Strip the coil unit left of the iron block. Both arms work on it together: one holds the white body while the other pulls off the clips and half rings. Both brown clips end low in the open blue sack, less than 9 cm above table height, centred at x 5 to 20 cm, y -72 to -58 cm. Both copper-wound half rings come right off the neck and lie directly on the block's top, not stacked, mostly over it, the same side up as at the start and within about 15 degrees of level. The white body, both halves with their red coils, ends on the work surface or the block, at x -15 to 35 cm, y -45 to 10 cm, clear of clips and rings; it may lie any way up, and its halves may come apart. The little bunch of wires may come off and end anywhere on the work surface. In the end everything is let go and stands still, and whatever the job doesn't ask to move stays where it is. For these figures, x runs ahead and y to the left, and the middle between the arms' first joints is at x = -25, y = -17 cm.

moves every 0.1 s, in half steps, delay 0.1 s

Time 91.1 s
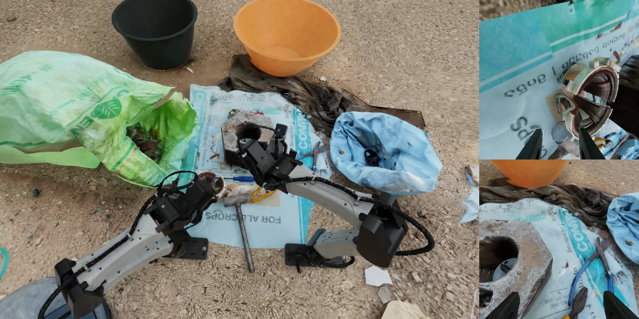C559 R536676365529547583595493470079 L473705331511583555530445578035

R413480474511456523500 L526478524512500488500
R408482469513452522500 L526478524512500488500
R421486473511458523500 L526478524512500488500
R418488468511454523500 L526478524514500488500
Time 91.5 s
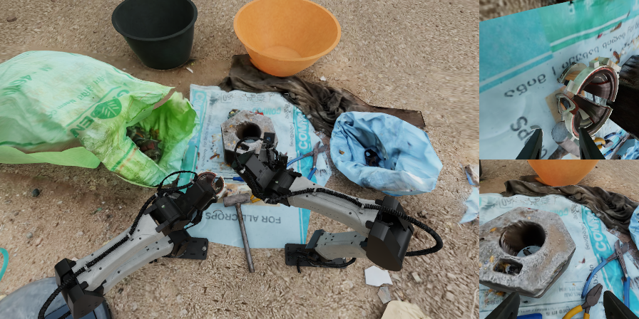C559 R527678360513546588599492489079 L473705331511583555530445578035

R414488464512450525500 L526478524512500488500
R422484467512456525500 L524480523513500490500
R419488461510454527500 L522480523513500490500
R413488456512450527500 L521480521511500490500
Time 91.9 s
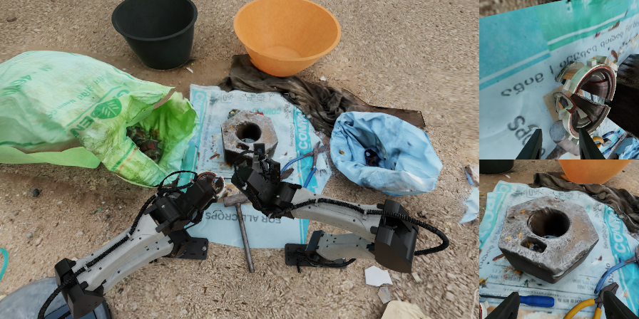C559 R520681355499545589600492505079 L473705332512582555530444577035

R423488459510456527500 L519482521511500490500
R418488453510452527500 L519482521511500490500
R412486452510448529500 L521482521511500492500
R421482455508454529500 L521482521511500492500
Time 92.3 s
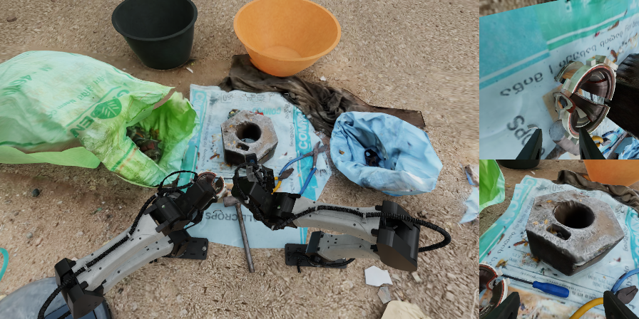C559 R514685349485544588597491521079 L473704332512582556530444577035

R420482453508452529500 L519482521511500492500
R421474455509454531500 L519480521511500490500
R420478451508454529500 L519480521513500490500
R432470464506462529500 L519480521513500490500
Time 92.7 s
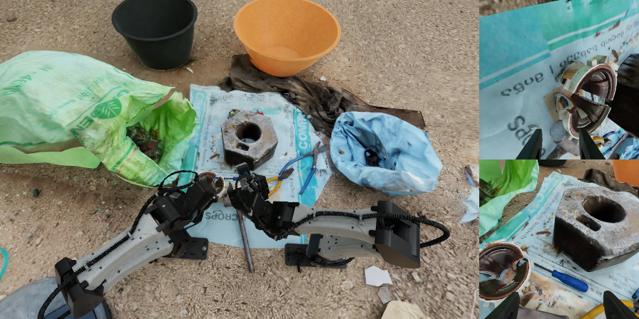C559 R506691342468544584591490540079 L473705332512583555530444577035

R436466467506466529500 L521480521513500490500
R441470468506468529500 L519480521513500490500
R442474464506468527500 L519480521513500490500
R445476468504470526500 L519480521513500490500
